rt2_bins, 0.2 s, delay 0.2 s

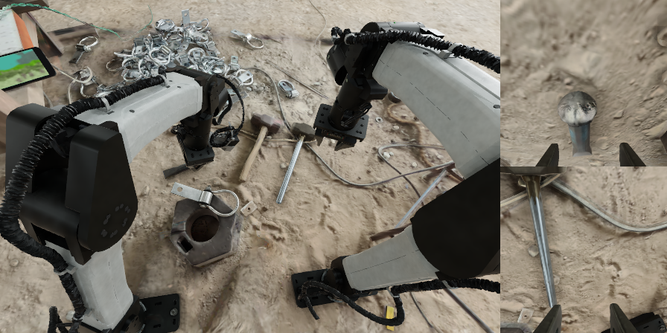R 305 -255 164, -1 -9 -100, -50 -86 9, 38. L 346 86 69, -4 23 -97, -96 -27 -3, 47. Camera 57 0 570, 45 -12 -89, -14 -99 6

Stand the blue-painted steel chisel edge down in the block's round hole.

0 128 128 128 128 128 128 152 128 128 128 128 128 128 128
